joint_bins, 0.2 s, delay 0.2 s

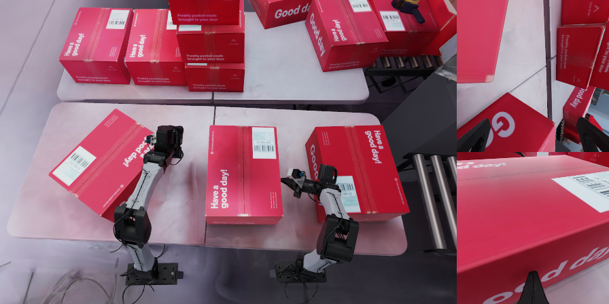R joints -15 99 57 -28 -67 -68, 361 -243 144, 36 86 -36, 92 -39 -1, 0. L joints -11 112 95 -26 3 -89, 541 200 202, 72 -18 -67, 65 -15 74, 94. Camera -17 0 1248, 42 -1 -91, -1 -100 1

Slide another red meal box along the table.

131 131 127 135 125 131 0 135 140 142 142 151 132 255
